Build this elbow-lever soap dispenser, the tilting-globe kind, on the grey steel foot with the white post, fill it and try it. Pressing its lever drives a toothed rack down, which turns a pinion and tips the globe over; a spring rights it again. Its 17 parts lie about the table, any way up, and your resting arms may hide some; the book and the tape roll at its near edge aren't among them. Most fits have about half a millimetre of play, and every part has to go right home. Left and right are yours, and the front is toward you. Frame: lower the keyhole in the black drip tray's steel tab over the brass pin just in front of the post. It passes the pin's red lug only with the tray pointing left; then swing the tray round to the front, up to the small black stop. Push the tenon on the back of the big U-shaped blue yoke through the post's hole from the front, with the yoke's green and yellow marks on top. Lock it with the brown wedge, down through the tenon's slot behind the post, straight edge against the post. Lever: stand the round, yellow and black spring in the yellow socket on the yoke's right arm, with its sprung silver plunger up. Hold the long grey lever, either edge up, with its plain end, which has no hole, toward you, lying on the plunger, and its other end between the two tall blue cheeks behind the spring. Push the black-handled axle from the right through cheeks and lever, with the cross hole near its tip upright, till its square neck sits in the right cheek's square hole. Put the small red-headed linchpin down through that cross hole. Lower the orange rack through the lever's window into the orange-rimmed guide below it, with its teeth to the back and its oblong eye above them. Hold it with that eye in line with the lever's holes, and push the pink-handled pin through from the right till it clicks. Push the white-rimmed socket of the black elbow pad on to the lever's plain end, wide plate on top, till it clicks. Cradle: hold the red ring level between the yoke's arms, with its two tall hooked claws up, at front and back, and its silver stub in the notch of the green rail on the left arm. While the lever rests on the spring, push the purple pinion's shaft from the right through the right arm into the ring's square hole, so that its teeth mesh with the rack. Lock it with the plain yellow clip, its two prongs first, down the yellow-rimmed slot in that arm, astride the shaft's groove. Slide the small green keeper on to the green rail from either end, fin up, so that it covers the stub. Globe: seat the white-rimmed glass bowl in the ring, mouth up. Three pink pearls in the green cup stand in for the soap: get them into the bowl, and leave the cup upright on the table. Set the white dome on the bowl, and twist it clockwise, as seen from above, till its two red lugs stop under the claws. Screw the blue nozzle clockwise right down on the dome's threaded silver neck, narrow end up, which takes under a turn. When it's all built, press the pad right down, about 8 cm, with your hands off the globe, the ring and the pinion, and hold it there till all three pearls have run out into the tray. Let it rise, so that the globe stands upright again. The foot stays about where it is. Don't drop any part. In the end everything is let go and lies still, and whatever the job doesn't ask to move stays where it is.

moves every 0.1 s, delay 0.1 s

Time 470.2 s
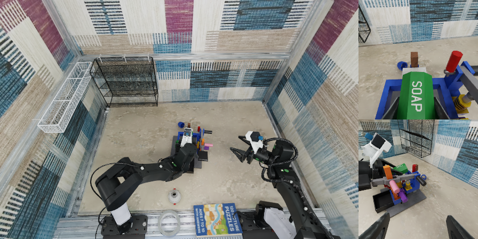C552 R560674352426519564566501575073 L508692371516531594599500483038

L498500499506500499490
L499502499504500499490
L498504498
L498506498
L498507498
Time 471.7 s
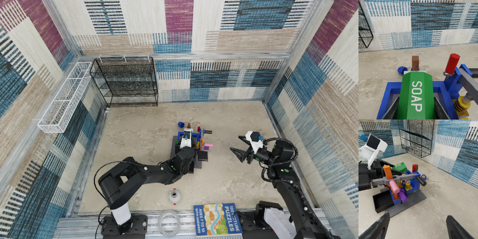C552 R560674352426519564566501575073 L507692371516523596599499484038

hold
L499498502491500502490
L499497505483499503490
L499493506480499503490
L499485504481500501490
L494489501481500501490
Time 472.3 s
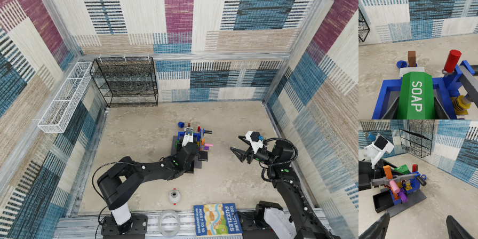C552 R560674352426519564566501575073 L509693372515536592599502484038

L493495499480500502490
L493494498479500502490
L493490498479500502490
L493489498479500502490
L492491497478500503490
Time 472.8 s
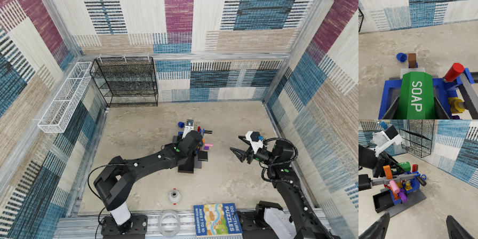C552 R560674352426519564566501575073 L509689373513555583599501483038

L490497496477499504490
L489502495476499505490
L487504493476499505490
L487502492476500505490
L479489487479499504490
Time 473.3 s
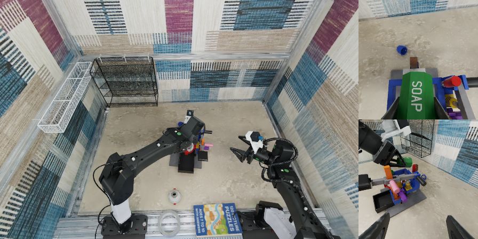C552 R560674352426519564566501575073 L508685375511574567599500484038

L472478482483499503490
L463480472483498502490
L459484464483498502490
L457484459483497500490
L458481457484497499490
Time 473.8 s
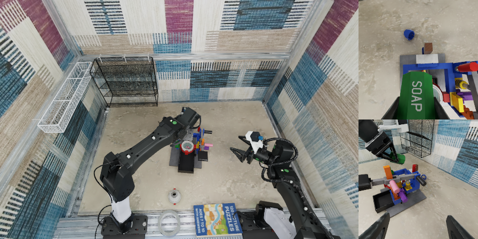C552 R560674352426519564566501575073 L499681368507586551599501485038

L459483455484496498490
L459489453482496499490
L460495450481495500490
L460500449480495500490
L461501447479494500490
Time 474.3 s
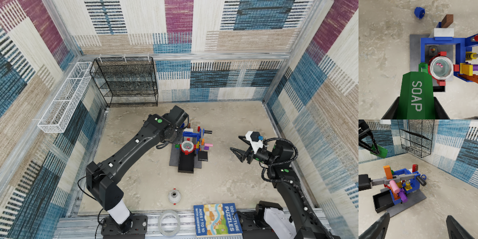C552 R560674352426519564566501575073 L487677355507593537599498488038

L462504447478494500490
L464506446478493499490
L469508450479493499490
L472512450478492499490
L474516450477492499490
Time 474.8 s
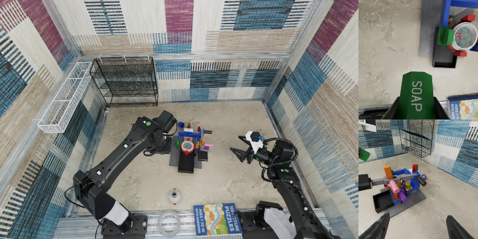C552 R560674352426519564566501575073 L477679342505598519600496494038

L478514457480493499490
L480517458479492499490
L482519458478490499490
L485516463481491499490
L486519463480490499490
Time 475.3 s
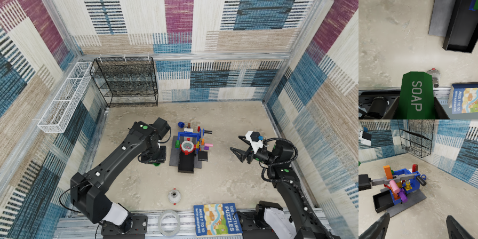C552 R560674352426519564566501575073 L471688331505600498600495503038

L488522463479490498490
L489519466481491499490
L491521466481490498490
L493523466481489498490
L492522468481489499490
